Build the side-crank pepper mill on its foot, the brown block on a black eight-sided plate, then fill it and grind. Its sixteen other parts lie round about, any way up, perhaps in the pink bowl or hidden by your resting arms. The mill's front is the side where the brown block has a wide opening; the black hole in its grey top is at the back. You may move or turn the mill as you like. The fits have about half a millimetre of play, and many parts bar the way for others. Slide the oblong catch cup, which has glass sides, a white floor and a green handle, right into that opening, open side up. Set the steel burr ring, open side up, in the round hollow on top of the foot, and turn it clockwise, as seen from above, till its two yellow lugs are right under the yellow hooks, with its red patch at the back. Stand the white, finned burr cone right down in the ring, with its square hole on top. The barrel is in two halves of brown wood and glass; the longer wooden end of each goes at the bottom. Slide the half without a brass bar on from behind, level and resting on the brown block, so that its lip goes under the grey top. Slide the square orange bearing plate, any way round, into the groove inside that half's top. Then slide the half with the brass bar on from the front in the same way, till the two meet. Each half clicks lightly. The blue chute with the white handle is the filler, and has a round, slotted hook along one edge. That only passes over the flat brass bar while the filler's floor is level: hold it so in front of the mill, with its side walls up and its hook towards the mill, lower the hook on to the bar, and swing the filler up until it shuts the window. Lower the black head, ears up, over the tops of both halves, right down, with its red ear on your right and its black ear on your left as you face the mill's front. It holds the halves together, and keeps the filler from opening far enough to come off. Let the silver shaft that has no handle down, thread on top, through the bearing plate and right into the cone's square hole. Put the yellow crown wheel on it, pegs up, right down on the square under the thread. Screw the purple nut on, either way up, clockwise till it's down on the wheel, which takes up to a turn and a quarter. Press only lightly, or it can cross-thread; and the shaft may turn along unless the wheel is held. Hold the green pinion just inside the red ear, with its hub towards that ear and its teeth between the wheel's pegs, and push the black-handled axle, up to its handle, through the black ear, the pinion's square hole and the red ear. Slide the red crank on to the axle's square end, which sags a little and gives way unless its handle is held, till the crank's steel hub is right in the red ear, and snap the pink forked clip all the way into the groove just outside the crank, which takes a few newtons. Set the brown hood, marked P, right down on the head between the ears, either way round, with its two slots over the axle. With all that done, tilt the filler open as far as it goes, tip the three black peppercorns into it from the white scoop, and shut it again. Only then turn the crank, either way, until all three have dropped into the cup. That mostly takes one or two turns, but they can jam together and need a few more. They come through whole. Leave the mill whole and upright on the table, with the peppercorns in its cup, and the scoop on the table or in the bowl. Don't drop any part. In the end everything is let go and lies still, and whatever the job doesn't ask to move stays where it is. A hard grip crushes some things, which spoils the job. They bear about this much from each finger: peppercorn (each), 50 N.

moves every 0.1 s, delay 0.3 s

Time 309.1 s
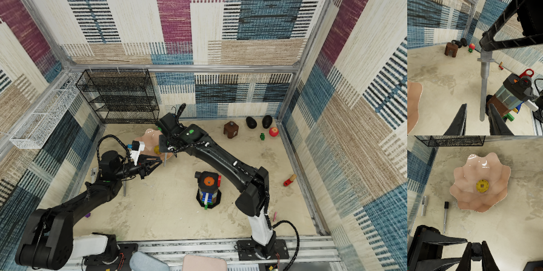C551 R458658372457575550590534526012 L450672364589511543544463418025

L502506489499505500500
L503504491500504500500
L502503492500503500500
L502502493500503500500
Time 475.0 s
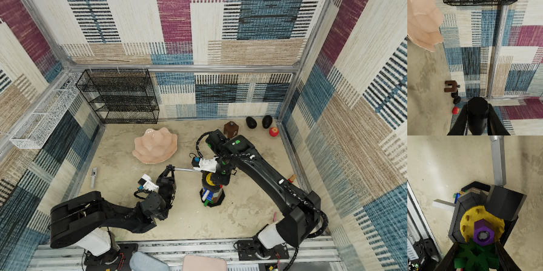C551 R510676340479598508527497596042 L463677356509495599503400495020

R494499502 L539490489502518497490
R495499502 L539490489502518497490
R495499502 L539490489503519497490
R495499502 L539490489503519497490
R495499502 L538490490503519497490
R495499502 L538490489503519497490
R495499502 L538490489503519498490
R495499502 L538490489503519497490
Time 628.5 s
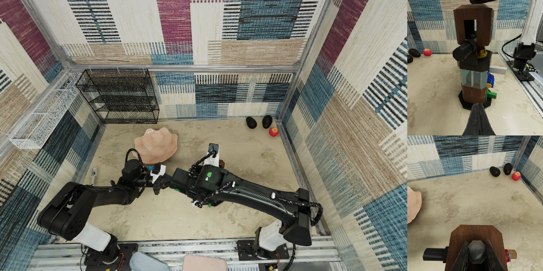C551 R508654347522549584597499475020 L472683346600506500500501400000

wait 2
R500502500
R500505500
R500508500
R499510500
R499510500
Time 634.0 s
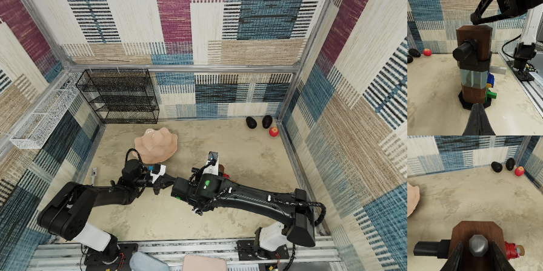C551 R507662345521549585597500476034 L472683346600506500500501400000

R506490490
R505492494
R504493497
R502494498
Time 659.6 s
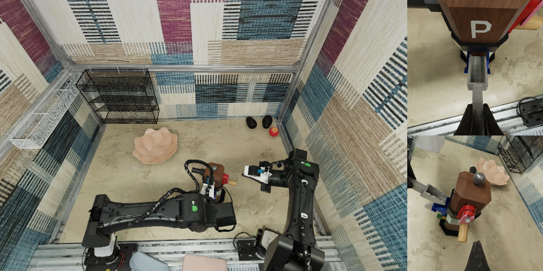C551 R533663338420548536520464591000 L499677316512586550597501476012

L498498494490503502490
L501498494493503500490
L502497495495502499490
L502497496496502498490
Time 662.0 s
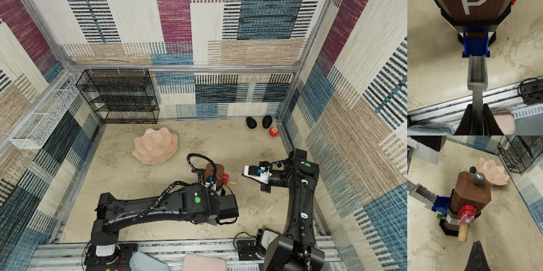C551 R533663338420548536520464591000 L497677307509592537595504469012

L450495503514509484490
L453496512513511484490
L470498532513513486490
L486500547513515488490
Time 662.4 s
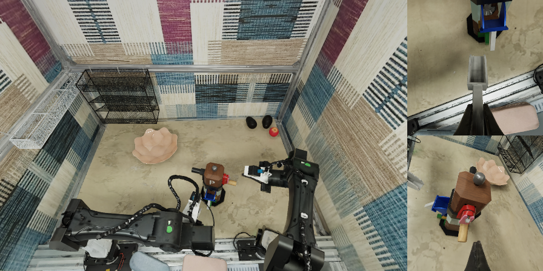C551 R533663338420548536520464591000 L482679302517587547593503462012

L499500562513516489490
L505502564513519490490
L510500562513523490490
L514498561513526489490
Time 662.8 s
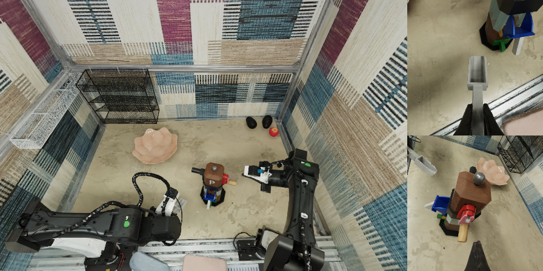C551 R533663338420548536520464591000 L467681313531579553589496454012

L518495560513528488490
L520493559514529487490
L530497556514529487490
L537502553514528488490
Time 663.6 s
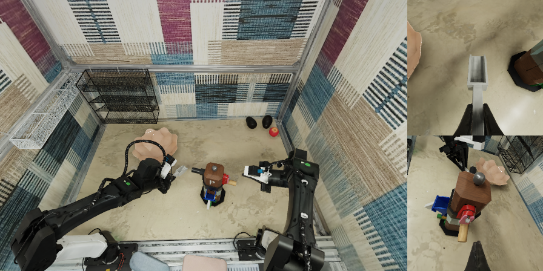C551 R533663338420548536520464591000 L463693356550569552575496434012

L558493559517515485490
L555496558516514485490
L554501555515514486490
L553505554514514487490
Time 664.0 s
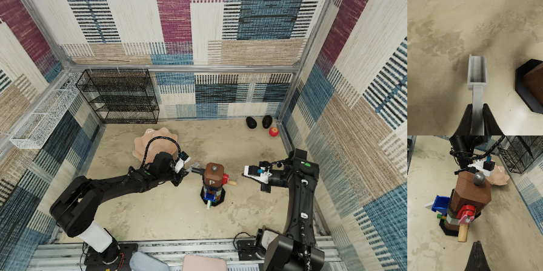C551 R533663338420548536520464591000 L479706372562564546562496422012

L544505542512512489490
L536504531510510490490
L523502515508508492490
L517501508507506492490
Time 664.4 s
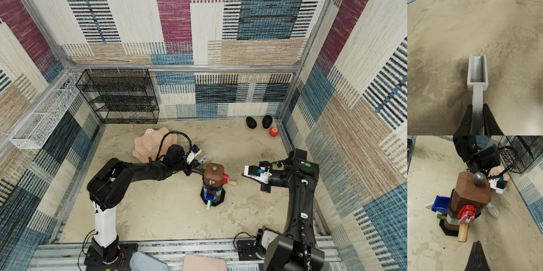C551 R533663338420548536520464591000 L491714387569557544555498417012

L512500504506505493490
L510500503505504494490
L508501501504504495490
L507501500503504496490
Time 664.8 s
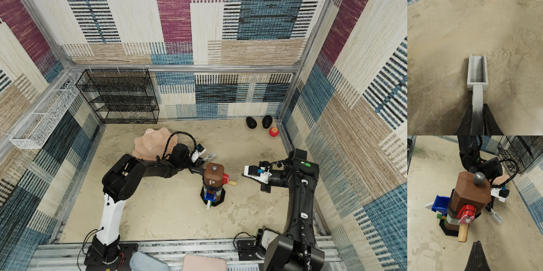C551 R533663338420548536520464591000 L497719392573552544552500414012

L506501499502504496490
L506500498501504497490
L506500498501504497490
L506500498501503497490
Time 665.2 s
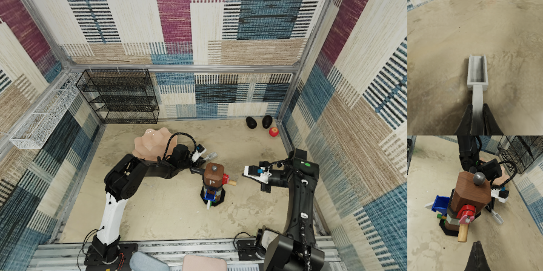C551 R533663338420548536520464591000 L498719393574550545551501414012

L506500498501503497490
L505500498501503498490
L504499498500502498490
L502499499
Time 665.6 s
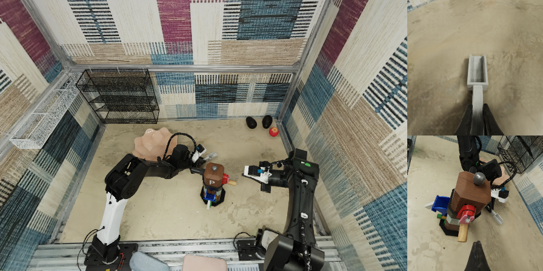C551 R533663338420548536520464591000 L498719393575549544551501414012

hold
hold
hold
hold
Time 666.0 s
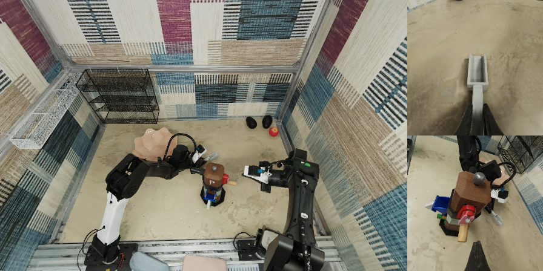C551 R533663338420548536520464591000 L499720393577548543549500413012

L500499501500500500520
L500499501500500500520
L498498499500500500516
L495496497
L488492493
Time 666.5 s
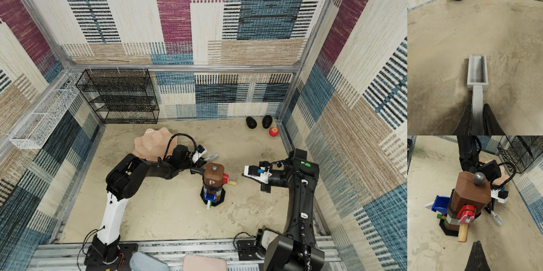C551 R533663338420548536520464591000 L499720393577548542548500413022

L482489489
L479483486
L478480486
L486480491
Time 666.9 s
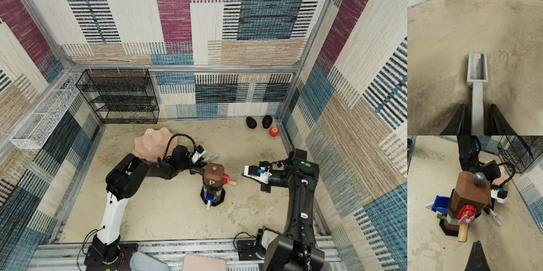C551 R533663338420548536520464591000 L498720392577548542548499412030

L493481495
L497485496
L498488496
L498488496
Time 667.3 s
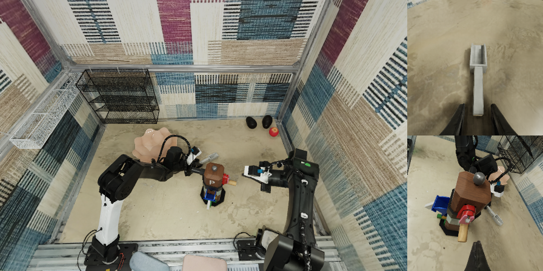C551 R533663338420548536520464591000 L492718389576549542549498413030

L498488496
L498489497
L499493498
L499499499
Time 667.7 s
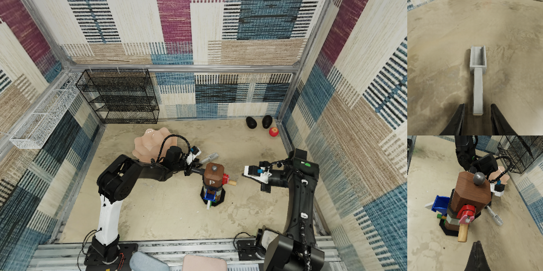C551 R533663338420548536520464591000 L492717389577549542549499413030

L499504498
L499504499
L500502500
L500501500
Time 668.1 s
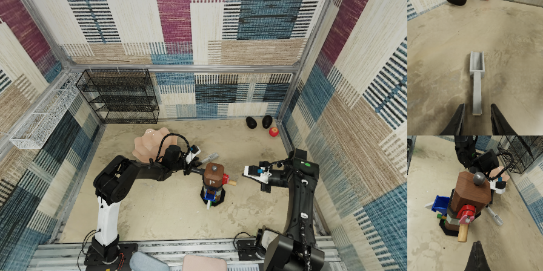C551 R533663338420548536520464591000 L492714388577547543548500413030

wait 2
L499500499500500500495
L498499497500501500495
L496497493500502499481
L494493490501502499483
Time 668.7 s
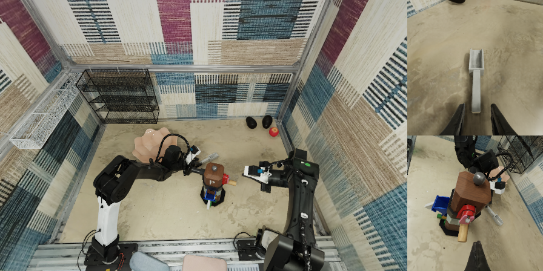C551 R533663338420548536520464591000 L492715388577548542548500413029

L490486483502504497483
L488480479503505496492
L484473470504507494500
L482468465504509493500
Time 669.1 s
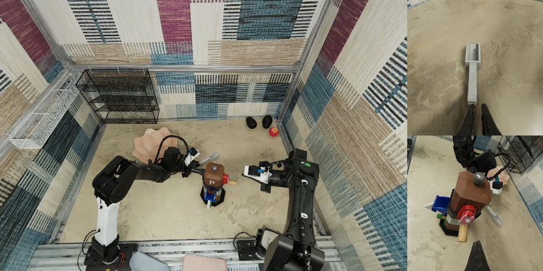C551 R533663338420548536520464591000 L490716385577550540547498412004

L478464455505512492500
L476462450505513491500
L479465445505516489500
L484469443504519489500
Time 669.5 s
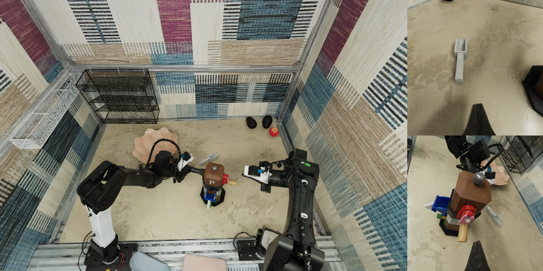C551 R533663338420548536520464591000 L483711374581547535542496409000

L502482444504524487500
L517492444504529485500
L529503447503532483500
L536507449503533482500
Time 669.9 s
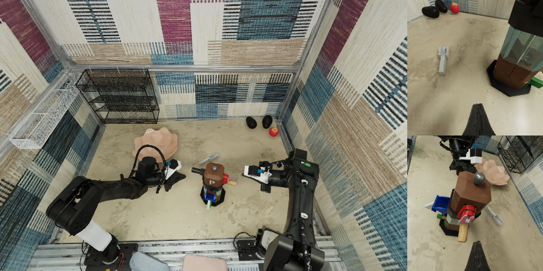C551 R533663338420548536520464591000 L474699356590536523526496404000

L533505457504529483500
L528499464505525483500
L522494472505520485500
L520494476504517487500
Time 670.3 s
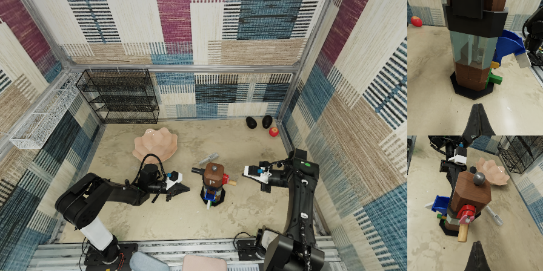C551 R533663338420548536520464591000 L482703342597524498500494400000

L521494482503513490500
L523495487502509492500
L520497492501505495500
L517499495500502497500
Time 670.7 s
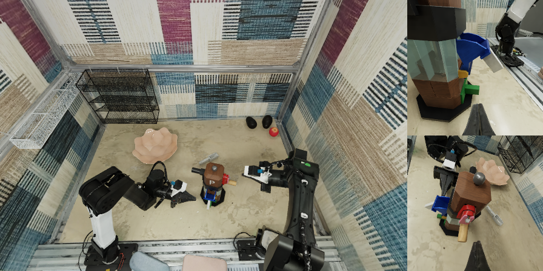C551 R533663338420548536520464591000 L489704333597513479479498402000

L511500499
L507502502
L505504504
L504505504
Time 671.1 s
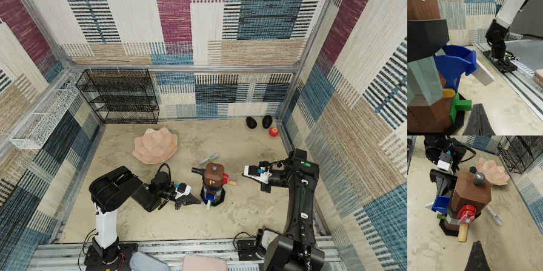C551 R533663338420548536520464591000 L495702329596508472472502404000

L504505504
L504505504
L504505503
L503503502
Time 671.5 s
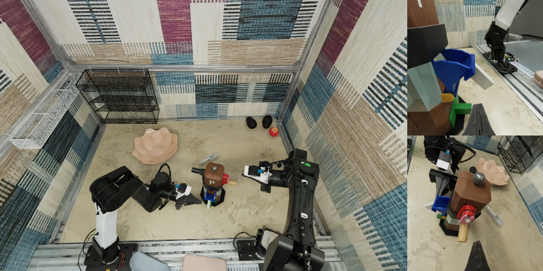C551 R533663338420548536520464591000 L495702329596507472472503404000

hold
hold
hold
hold
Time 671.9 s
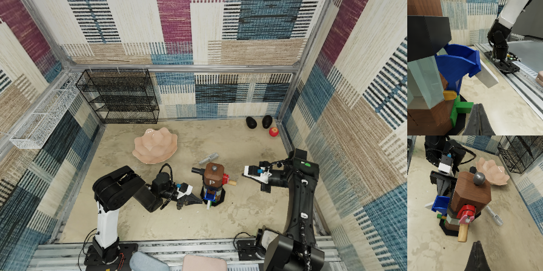C551 R533663338420548536520464591000 L496703330596507473473500404000

hold
L505500498
L510500497
L519502495
L524502494499500501500
L522503496
L517502498
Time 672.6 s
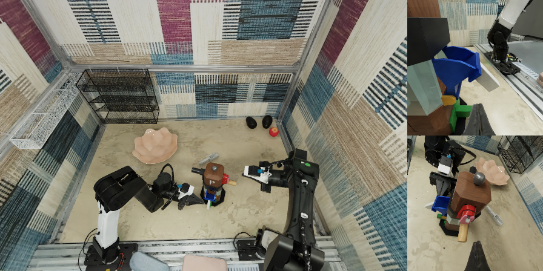C551 R533663338420548536520464591000 L498703329596507473472501404000

L509502500498498502500
L503500500498498502500
L500496499498498502500
L499491498
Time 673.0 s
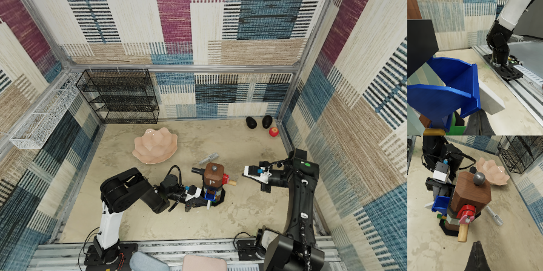C551 R533663338420548536520464591000 L505703327596507471471502404000

L498486499
L497482501
L497481502
L497483502
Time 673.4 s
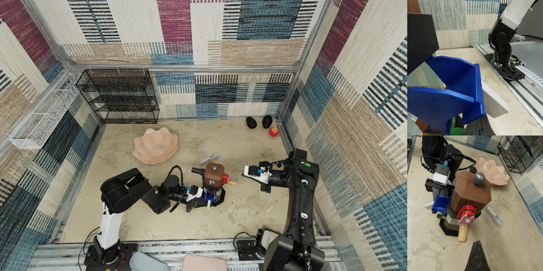C551 R533663338420548536520464591000 L506703327596508473473500404000

L497486502
L498488502
L498490502
L498491502
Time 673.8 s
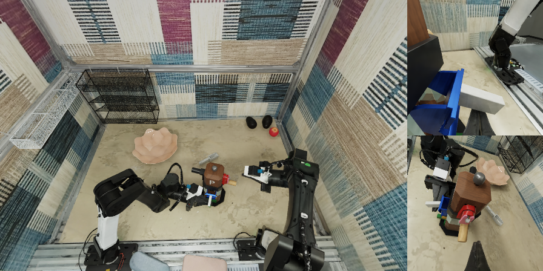C551 R533663338420548536520464591000 L506699327596508473473500404000

L496491503
L494492503
L484492505
L475492506
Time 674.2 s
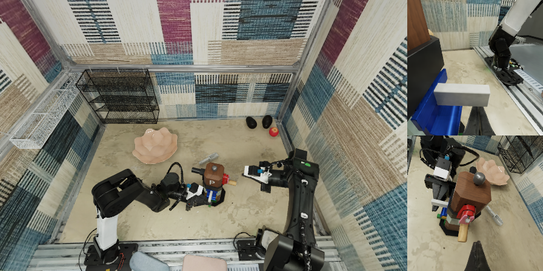C551 R533663338420548536520464591000 L506699327596509473473498404000

L470492506
L470491502
L480492497502503499500
L488494494502503499500
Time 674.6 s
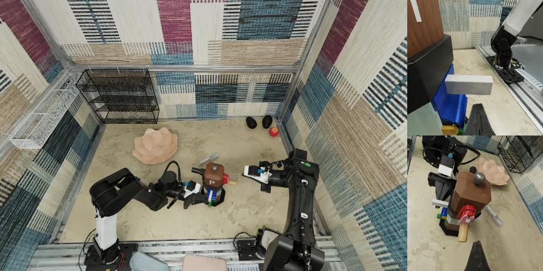C551 R533663338420548536520464591000 L502699330596509475475497403000

L493496494502503500500
L495497494502503500500
L495496494502503500500
L495495495502502499500
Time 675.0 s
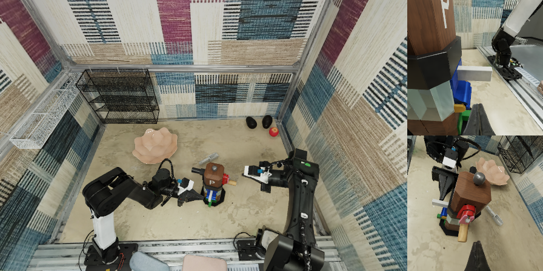C551 R533663338420548536520464591000 L497698332597508476476498403000

L496496496
L497499497
hold
hold
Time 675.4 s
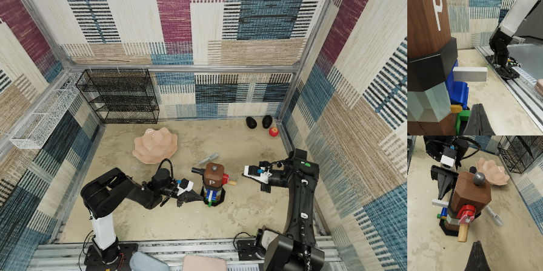C551 R533663338420548536520464591000 L497697331596508474474499403000

hold
hold
R503508500494500501514 L500497499500500500514
R506516500489501503513 L499495497500500500509
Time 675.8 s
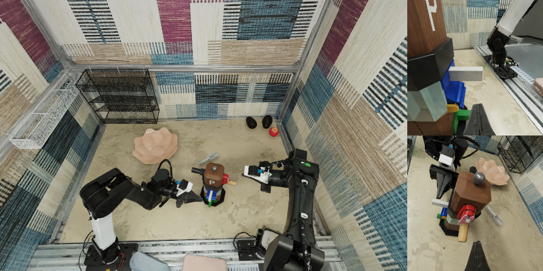C551 R533663338420548536520464591000 L496697330596508473473499404000

R511533499478502506538 L496489494500498501536
R514546497469502509528 L493486492499496501528
R506544495472501507518 L488476487499492502522
R497536495479499505500 L485468484498489503506
R491520495489499502500 L480457478497486505500
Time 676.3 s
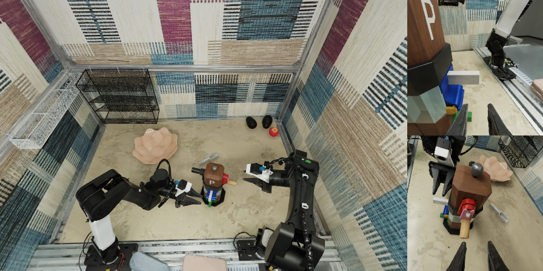C551 R536668339418548532523477594033 L495694328596508473473501404030

R490513499494499500500 L477451476495483506500
R493509501496500500500 L482456487492477509500
R496506501 L489467500488472512500
R498503500 L507486528484466516500
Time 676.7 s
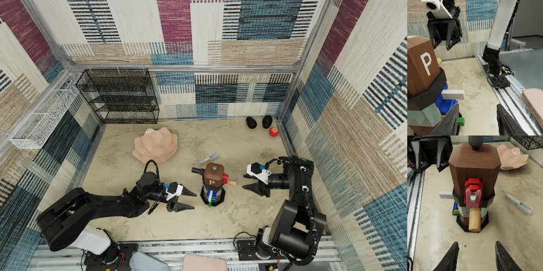C551 R536678338415548523524497597043 L489678321598506481481508402044

R498502499 L520494550483461516500
R498502498 L525498560486459515500
R498501498 L523500561489460513500
R498501498 L517496554492464510500
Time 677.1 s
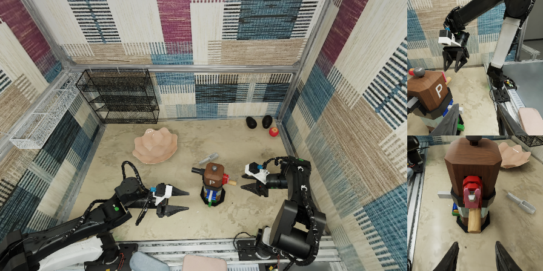C551 R535680339415549522525499597043 L487658318600508505504506400044

L514489549495467506500
L514492542496474504500
L515498536497480503500
L513503528497486502500
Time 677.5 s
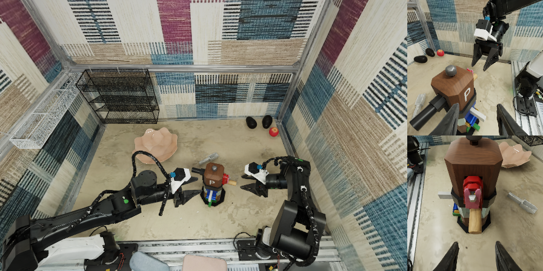C551 R535680338415549522525500597043 L494657330593521531531501405044

L512503520498490501500
L508499512499494500500
L507494508499496498500
L505493506499496498500
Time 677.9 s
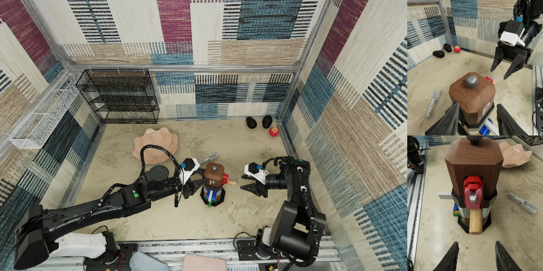C551 R534680338415549521525500597043 L498658340585526546547502412044

L505493506499496498500
L505494506499497498500
L505495505499497498500
L504496504
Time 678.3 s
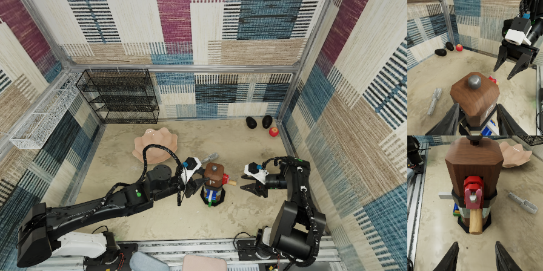C551 R534680338415549521525500597043 L498658340584526547548502413044

L502498503
L501498502
L501498501
hold
